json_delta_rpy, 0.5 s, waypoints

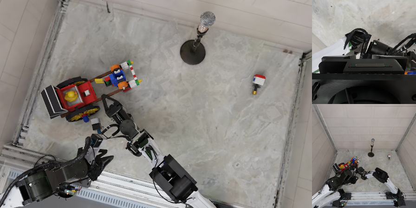R 345 226 113, 59 81 -5, -3 -4 -100, 10. L 137 134 230, 43 -55 -72, 38 83 -41, 30. Camera 236 -15 1139, 13 3 -99, 24 -97 0

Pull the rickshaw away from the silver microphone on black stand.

{"right": {"position": {"x": -0.5, "y": 1.3, "z": 6.3}, "rotation": {"roll": 2.0, "pitch": -1.7, "yaw": 0.1}, "grip": 0.00}, "left": {"position": {"x": 0.1, "y": 0.0, "z": -0.1}, "rotation": {"roll": 0.3, "pitch": 0.0, "yaw": 0.2}}}
